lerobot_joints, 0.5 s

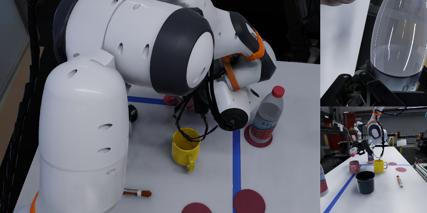R joints -9 27 -19 -124 142 136 -76, 641 -258 163, 91 -2 -41, 41 21 89, 67. Camera -124 -132 938, 60 6 -80, 10 -99 0
{"j1.pos": -8.5, "j2.pos": 26.9, "j3.pos": -18.8, "j4.pos": -123.7, "j5.pos": 142.0, "j6.pos": 136.3, "j7.pos": -75.9, "grip.pos": 76}

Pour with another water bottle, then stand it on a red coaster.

{"j1.pos": -15.1, "j2.pos": 20.1, "j3.pos": -15.5, "j4.pos": -139.7, "j5.pos": 147.5, "j6.pos": 119.4, "j7.pos": -50.8, "grip.pos": 31}
